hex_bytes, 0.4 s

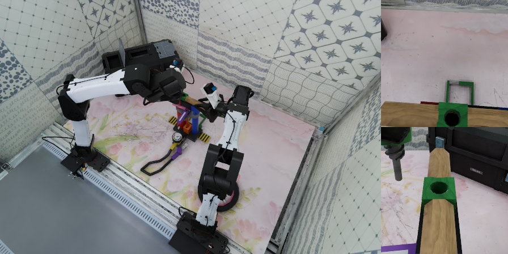R 34 716 578, -79 32 52, 55 1 84, 24. L -51 649 597, 36 64 68, 87 2 -49, 25. Camera 964, 0 84 55, 100 0 0

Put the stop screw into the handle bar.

800800800800800800FFF82184A8827FB811806FFF
